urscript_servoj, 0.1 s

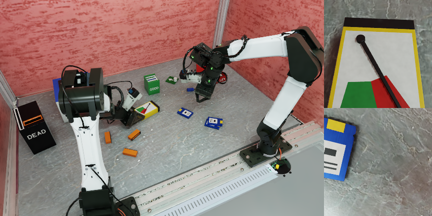R joints 24 85 59 -46 6 -24, 298 -195 100, 32 3 -95, 69 -70 21, 68. L joints -17 117 57 9 45 42, 380 66 20, 21 -81 -55, -97 -25 0, 60. Camera -322 261 701, 68 -30 -67, -41 -91 -1
servoj([0.4108, 1.4773, 1.0282, -0.8023, 0.1029, -0.4111]) # right
rq_move(72) # right
servoj([-0.2891, 2.0442, 0.9907, 0.1512, 0.7909, 0.7416]) # left
rq_move(93) # left

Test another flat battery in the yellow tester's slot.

servoj([0.3634, 1.3420, 0.9510, -1.0965, -0.0352, -0.5721]) # right
rq_move(118) # left
